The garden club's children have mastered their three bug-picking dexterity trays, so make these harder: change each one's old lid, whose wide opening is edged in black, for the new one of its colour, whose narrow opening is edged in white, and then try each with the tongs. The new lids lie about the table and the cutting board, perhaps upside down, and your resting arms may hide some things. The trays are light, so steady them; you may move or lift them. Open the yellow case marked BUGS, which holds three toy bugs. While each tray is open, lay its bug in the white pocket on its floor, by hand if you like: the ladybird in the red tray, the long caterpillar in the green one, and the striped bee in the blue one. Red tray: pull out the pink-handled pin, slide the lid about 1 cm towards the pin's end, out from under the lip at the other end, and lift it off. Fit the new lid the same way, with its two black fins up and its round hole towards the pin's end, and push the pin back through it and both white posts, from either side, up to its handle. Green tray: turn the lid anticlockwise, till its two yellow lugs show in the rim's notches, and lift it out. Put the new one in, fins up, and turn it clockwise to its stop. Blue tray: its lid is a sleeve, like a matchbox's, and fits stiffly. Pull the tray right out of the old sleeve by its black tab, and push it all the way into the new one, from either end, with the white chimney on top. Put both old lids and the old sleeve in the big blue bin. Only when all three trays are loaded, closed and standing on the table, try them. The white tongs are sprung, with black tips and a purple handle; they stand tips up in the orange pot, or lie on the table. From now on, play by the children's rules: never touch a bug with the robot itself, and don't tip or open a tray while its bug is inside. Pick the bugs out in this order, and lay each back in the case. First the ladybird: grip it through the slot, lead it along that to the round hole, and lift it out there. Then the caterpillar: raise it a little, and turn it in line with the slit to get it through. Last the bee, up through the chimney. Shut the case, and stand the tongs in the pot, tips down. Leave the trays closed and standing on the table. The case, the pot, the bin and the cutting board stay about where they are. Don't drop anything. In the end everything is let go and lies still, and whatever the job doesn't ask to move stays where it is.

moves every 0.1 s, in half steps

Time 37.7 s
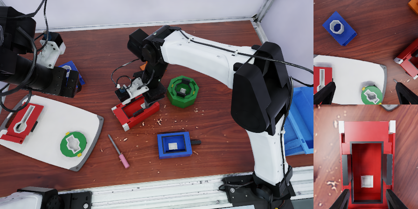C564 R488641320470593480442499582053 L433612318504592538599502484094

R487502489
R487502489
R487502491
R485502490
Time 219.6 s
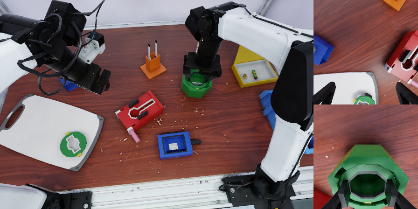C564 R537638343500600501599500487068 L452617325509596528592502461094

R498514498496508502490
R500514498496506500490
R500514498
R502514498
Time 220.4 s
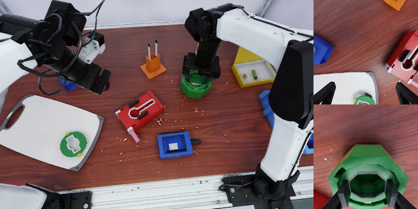C564 R537639343500600500599500484068 L452617325509596528592502461094

hold
hold
R499506494500496502490
R497512492
R495516489500494502490
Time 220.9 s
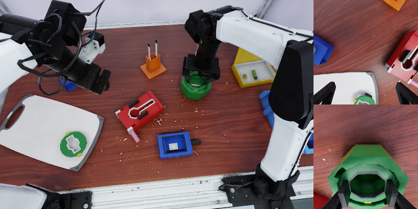C564 R537641342500600499599500484068 L452617325509596528592502461094

R495508493500494502490
R494506497502494502490
R494508499502494502490
R496510498
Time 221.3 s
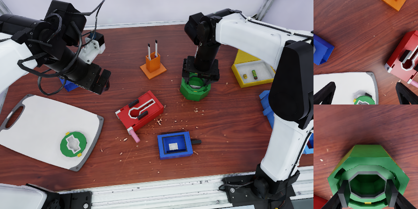C564 R537642342499600499599501484068 L452617325509596528592502461094

R496506498
R498506496
R499506494
R499506494
R499506494
R499506494
R500506496
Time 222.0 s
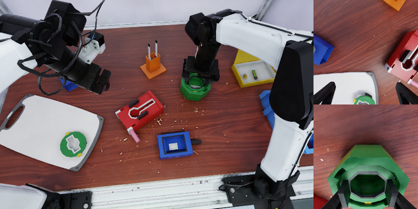C564 R537642342499600500599501485068 L452617325509596528592502461094

R500506496
R500506496
R500506496
R500506496
R500506496
R500506496
R512482497502500500490 L498496480502496502500
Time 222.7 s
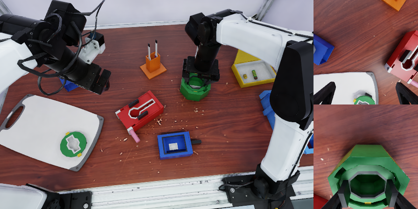C564 R537642342498600500599502486068 L452617325509596528592502461094

R524458496504498502490 L498490460501494506500
R547424491514494503490 L503492454505488511500
R564392486522492506490 L508492459507482515500
R583368476534490505490 L526500484516470520500
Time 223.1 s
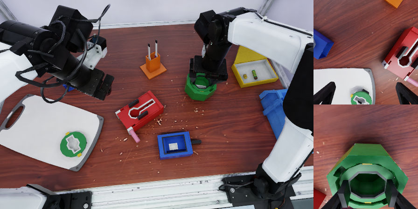C564 R543636340496600503599504490068 L455616320504595530593507464094

R587360472542486506490 L538508506524458524500
R590374461544482502490 L569512531542448524500
R593392455546480499490 L593514553556442522500
R591412449547480493490 L614508564571442511500
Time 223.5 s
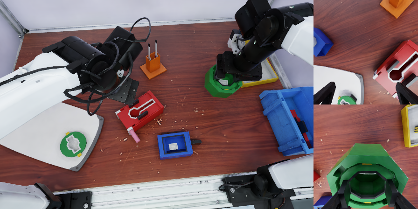C564 R558620330492597521600508498068 L470620321486589544595524481094

R587420448551480489490 L626492567582446500500
R572432459550480487490 L629484557586452486500
R561442470548484485490 L634480547587458478500
R537456494535488487490 L636486529583464472500
